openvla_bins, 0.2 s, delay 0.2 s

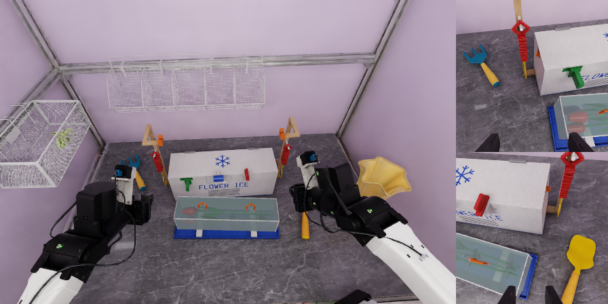R 198 108 670, -25 -6 97, 96 -13 24, 27. L -245 124 646, 10 -23 97, 99 7 -8, 60. Camera 809, -1 -67 -74

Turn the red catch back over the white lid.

132 128 127 132 130 126 78 128 128 128 128 128 128 165
